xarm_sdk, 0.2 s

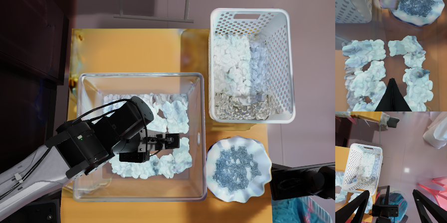R 278 -447 319, 47 1 -88, 1 -100 0, 92. L 169 16 76, -8 -43 -90, -99 15 2, 0. Camera 165 -30 651, 13 -1 -99, -13 -99 0
right.set_servo_cartesian([277.7, -447.5, 318.7, 180.0, -28.2, 0.8])
right.set_gripper_position(850)
left.set_servo_cartesian([169.4, 15.9, 76.4, 178.9, -25.8, -98.2])
left.set_gripper_position(0)

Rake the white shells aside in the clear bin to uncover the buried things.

right.set_servo_cartesian([277.6, -447.5, 318.7, 180.0, -28.3, 0.8])
left.set_servo_cartesian([162.8, -30.1, 61.1, 177.7, -35.0, -97.7])
